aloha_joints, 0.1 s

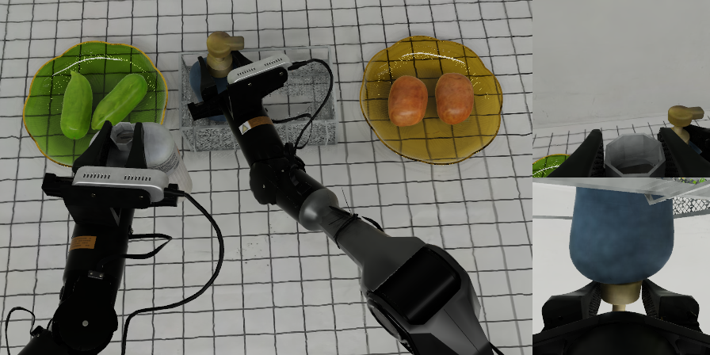R joints 38 134 -96 34 -31 -28, 557 55 172, 93 35 -10, -35 94 0, 43. L joints -35 68 -49 -74 -30 67, 365 156 333, 98 -13 -12, -14 -99 -1, 28. Camera 84 7 943, 34 -2 -94, -5 -100 0
[-0.612, 1.190, -0.852, -1.288, -0.530, 1.174, 0.28, 0.657, 2.342, -1.675, 0.601, -0.540, -0.480, 0.43]

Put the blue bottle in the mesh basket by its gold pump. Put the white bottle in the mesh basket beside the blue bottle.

[-0.612, 1.190, -0.852, -1.288, -0.530, 1.174, 0.00, 0.658, 2.346, -1.666, 0.589, -0.516, -0.479, 0.68]
